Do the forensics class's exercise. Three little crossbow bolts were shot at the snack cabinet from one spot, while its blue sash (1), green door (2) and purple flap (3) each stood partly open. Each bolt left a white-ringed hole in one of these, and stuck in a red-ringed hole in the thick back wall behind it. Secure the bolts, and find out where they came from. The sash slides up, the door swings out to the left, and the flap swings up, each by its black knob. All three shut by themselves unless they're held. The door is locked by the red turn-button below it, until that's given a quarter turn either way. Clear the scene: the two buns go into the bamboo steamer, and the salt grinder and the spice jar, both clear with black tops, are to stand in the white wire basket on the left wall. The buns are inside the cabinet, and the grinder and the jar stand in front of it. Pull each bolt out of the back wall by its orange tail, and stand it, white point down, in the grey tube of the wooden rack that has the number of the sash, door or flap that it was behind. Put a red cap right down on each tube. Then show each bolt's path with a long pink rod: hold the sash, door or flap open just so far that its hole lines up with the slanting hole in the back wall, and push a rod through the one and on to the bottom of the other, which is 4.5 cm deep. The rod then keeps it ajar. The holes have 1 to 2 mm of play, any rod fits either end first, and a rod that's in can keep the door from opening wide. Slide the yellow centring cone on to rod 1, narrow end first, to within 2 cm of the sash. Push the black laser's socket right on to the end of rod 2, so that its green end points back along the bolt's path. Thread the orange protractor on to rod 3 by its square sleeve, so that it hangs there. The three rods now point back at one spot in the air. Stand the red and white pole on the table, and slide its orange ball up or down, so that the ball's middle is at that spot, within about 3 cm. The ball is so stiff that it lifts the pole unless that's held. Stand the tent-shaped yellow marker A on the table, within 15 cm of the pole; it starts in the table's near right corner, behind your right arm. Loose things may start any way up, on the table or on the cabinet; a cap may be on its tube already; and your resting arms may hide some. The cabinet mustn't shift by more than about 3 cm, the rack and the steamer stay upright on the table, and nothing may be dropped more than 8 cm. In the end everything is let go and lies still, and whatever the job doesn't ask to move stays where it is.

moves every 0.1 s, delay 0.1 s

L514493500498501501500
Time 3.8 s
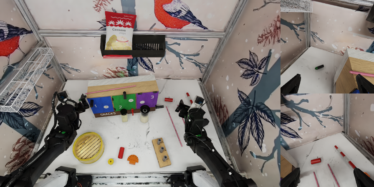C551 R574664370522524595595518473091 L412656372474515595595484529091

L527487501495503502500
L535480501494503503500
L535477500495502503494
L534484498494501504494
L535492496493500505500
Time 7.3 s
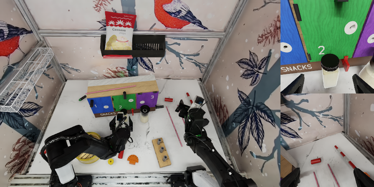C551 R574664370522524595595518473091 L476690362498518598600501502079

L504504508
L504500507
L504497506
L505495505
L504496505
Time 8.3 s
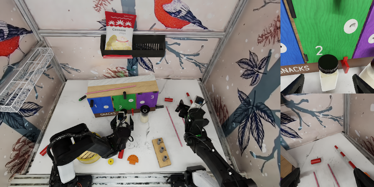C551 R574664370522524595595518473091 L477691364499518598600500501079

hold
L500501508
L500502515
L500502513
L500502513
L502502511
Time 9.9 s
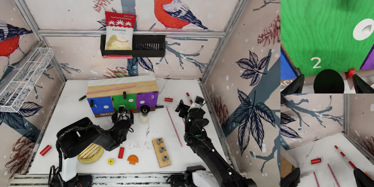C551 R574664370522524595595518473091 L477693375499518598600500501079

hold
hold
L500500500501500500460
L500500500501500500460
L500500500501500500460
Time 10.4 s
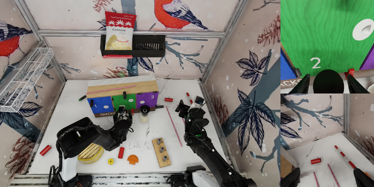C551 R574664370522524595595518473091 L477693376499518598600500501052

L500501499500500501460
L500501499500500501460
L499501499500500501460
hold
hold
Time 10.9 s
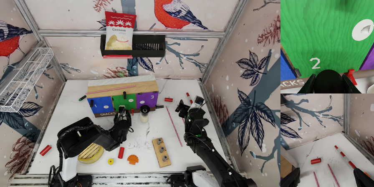C551 R574664370522524595595518473091 L477693376499517599600500501043

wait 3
L499494497
L499486495
L498479492
L497471490499499499490
L496462487500499497490
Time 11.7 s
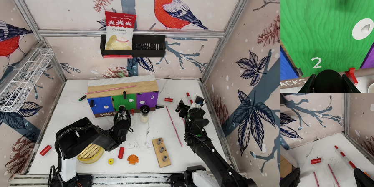C551 R574664370522524595595518473091 L477692375499519598600503500043

L494457485501498494490
L489455481500497493490
L486455479499496492490
L486460480498496493490
L482461480497495493490
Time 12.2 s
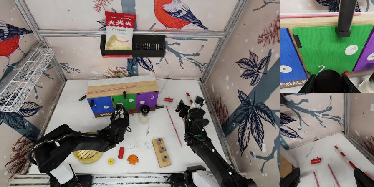C551 R574664370522524595595518473091 L475678369500519598600499500043

L478463481496495494490
L476459481496495494490
L482465486498495494490
L480462489498495493490
L477462491497495494490
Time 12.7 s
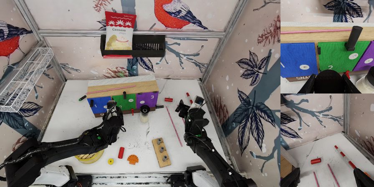C551 R574664370522524595595518473091 L468667362498524597600496503043

L470456490496495494490
L476459493498496493490
L474461497498495493490
L473464500497496494490
L469460502496495495490
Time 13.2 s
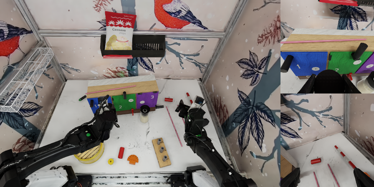C551 R574664370522524595595518473091 L460656360495529595600494508043

L476462500499496494490
R486503494497498501491 L477459501500497493490
R473505487495496501491 L476461503500497494490
R463506482493495502495 L471456506500496494490
R475503484494499502500 L477458504502497493490
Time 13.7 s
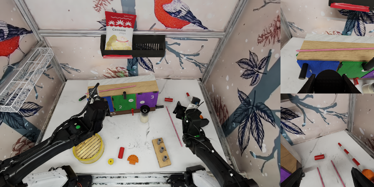C551 R565666367514528595597517481083 L449646364488535593599493515043

R479504484493501501489 L478457503503498494490
R477503483493502501489 L477458504502498495490
R469501481494501502494 L472452506503497496490
R480499485496502502500 L478456505504498496490
R483500486497505501485 L480460505504498497490
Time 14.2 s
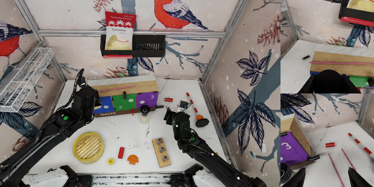C551 R552669361507537593598516486072 L440634367485535592597489520043

R480502486497505500485 L479464506503498498490
R470502484497504499492 L474459509503497498490
R480500488498505499500 L479461506504498497490
R482502491500506499484 L479459505505499497490
R480505493501506499484 L478460504505499498490
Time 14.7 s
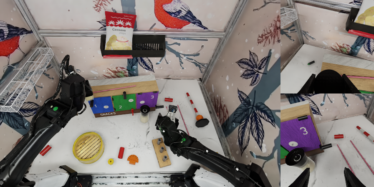C551 R539672355504542591598514489054 L431625372480535592596488525043

R471508493502504498492 L472457507506497499490
R478503495502504499500 L478461504506498499490
R480503499503504499487 L478461503507498499490
R477503502504503500487 L476460503507498499490
R469510502504500499493 L470456506507497500490
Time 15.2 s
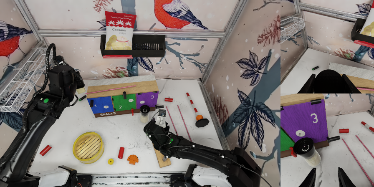C551 R528679352505544589599508490033 L422616376476533591595489530043

R475505503504500500500 L477460503507498500490
R474504507504500501500 L477461502508499500490
R471503511505499502500 L475463501507499501490
R464509512504496501500 L468460503508497502490
R472507509504497501500 L475463501508498501490
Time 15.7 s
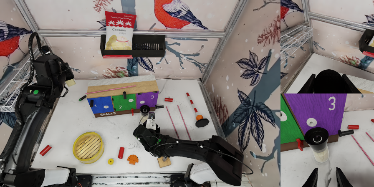C551 R517688353503546589600503495029 L409608381470531590593490535043

R471505512504495501500 L476463501508499502490
R467504516504493501500 L473463501508499502490
R461509519504491500500 L466460503508497503490
R469505515503493501500 L475465500508498503490
R474502514503494502500 L476468499507499503490
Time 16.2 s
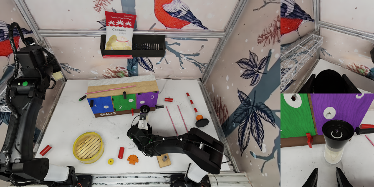C551 R506695356497545589600499504029 L395601384462528588591492541043

R476498515504494502500 L473469499507499504490
R475501517503494501500 L464466501508498505490
R482501514503496501500 L473469498508498504490
R485500513502496501500 L475470498507499504490
R486499513503497502500 L473469499508499505490
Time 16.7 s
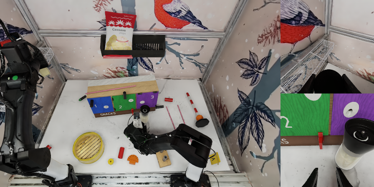C551 R499699360491544589599499511029 L381599387456527586588496547043

R485501514502497501500 L466466500508499506490
R488500512502498501500 L473470497508498505490
R490500512 L475471499508499505490
R492499514502499501500 L475472499508500505490
R492501515 L472469500509500506490
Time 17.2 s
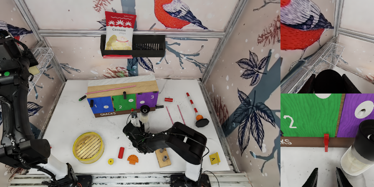C551 R495700363487544589599498515029 L368599389452527583586499550043

R493501513 L473470497509499506490
R494500512 L480472497509501506490
R495499511 L488471497510503505490
R496499512 L490470496511503505490
R496499511 L491470496511502505490
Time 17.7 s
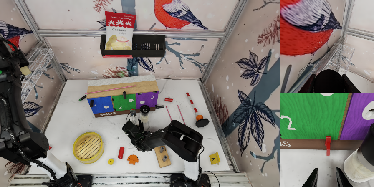C551 R494702366487543589599498515029 L356601389449528581585501553043

R497499510 L494472497510502505490
R497498509 L495476498509502504490
R497498508 L495479499508502503490
R497498509 L494481499508502503490
R497499508 L494481499508502503490
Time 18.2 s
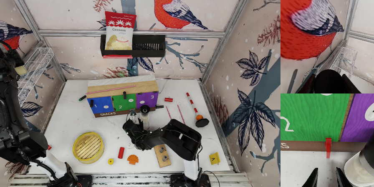C551 R493702368487543589599498516029 L352600389449525582585501552043

R497499508 L496480498508502504490
R497498507 L499478498508502504490
R497498506 L502478498508502504490
R498497506 L503476498508502504490
R498498505 L503477498508501504490
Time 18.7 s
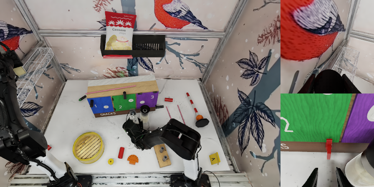C551 R493703369487543589599498516029 L350601389450525583585501552043

R499498505 L503476497508501504490
R499499503 L503478496507501503490
L503482496505501502490
L503486495504500501490
L503488495503500501490
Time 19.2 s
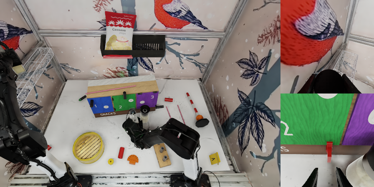C551 R493702370487542590599499515029 L350598390450520584586500551043

L503489495
L503490495
L503492496
L501494497
L501496498
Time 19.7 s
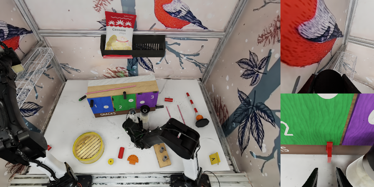C551 R492702370487542590599499515029 L351596389450518585586500551043

hold
hold
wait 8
L503509497
L507515493
L507526493
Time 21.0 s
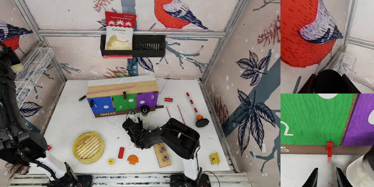C551 R492702370487542590599499515029 L351595388450518585586500551043

L505530497
L500531503
L498529507
L497524507
L498518506503499502490
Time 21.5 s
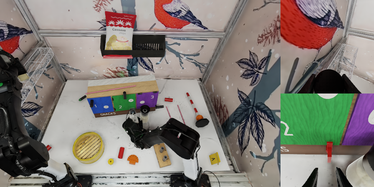C551 R492702370487542590599499515029 L353607385450521584586500551043

L500512504503499502490
L500508503503500502490
L500507503503500502490
L501507503
L500511503
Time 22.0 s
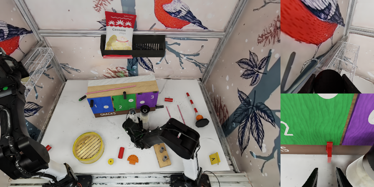C551 R492702370487542590599499515029 L353612385450518585586500551043

L500512503
L500513503
L500511503
L501508503
L501506502
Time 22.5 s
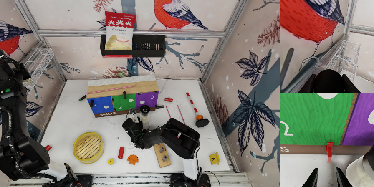C551 R492702370487542590599499515029 L352614385450518585586500551043

L501506502
L501507502
L501508503
L501507503
L501504502
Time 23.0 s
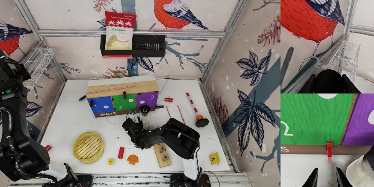C551 R492702370487542590599499515029 L353614386450517585586500551043

L500503502
L500503501
L500503500
L500503500
L499503500
